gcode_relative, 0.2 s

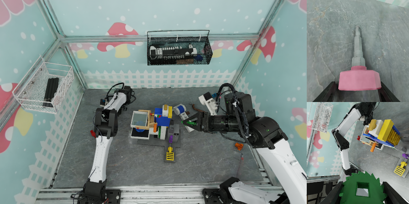R 198 -100 372, 34 78 -53, 30 -62 -72, 62. L 518 335 25, 14 68 -72, 98 1 20, 69. Camera -121 48 892, 63 -1 -77, -1 -100 0

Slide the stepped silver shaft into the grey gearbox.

T1 G91 G1 X0.0 Y0.0 Z0.0 A0.0 B0.0 C0.0 S20.5
T2 G91 G1 X0.2 Y1.3 Z-1.7 A0.0 B0.2 C0.0 S70.0
